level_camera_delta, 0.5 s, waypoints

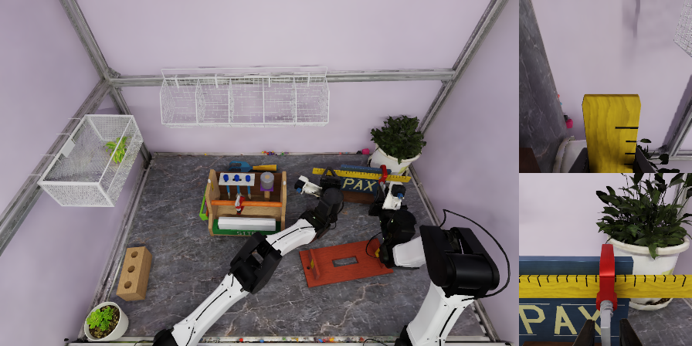R 411 744 530, 12 1 99, 99 0 -12, 18. L 238 743 609, 17 0 99, 0 -100 0, 27. Camera 872, -1 77 64, 100 2 0

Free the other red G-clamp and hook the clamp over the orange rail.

R500498500501500500499 L501499498500500500486
